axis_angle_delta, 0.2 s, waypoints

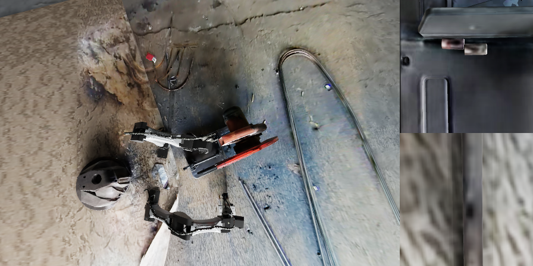R 500 -114 17, 17 38 -91, 95 19 26, 13. L 294 247 138, 41 25 -88, 51 -86 0, 61. Camera 273 96 1194, -3 20 -98, 99 16 0

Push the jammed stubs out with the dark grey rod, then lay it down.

right position: 0.1 -0.1 0.1; gripper: 3.2
left position: 2.4 1.5 -1.5; rotation: -0.30 -0.62 0.72 0.5; gripper: 6.2
